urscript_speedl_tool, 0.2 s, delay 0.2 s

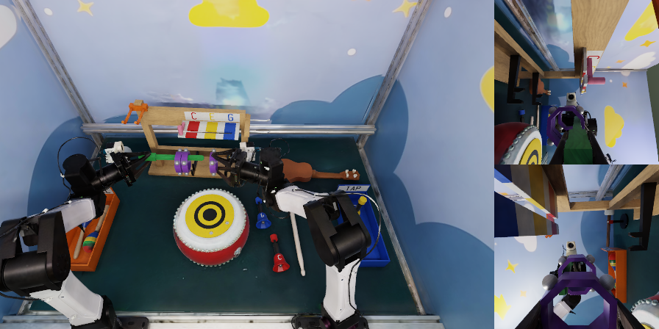R -87 662 554, -93 3 36, 1 100 -5, 63. L -297 643 557, 80 0 61, 0 -100 0, 18. Camera 893, 1 77 64, 100 -1 0

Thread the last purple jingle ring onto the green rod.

speedl(in_tool([0.000, 0.000, 0.000, 0.01, -0.03, 0.01]), a=5) # right
rq_move(196) # right
speedl(in_tool([0.000, 0.000, 0.000, 0.00, 0.00, 0.00]), a=5) # left
rq_move(255) # left
